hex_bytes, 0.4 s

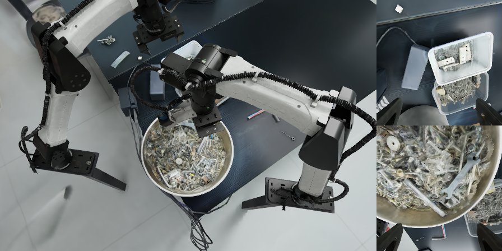R 38 600 260, 1 100 0, -33 0 94, 94. L -79 588 510, 12 99 12, 92 -16 37, 94. Camera 770, 0 93 37, 100 0 0

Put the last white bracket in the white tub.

done
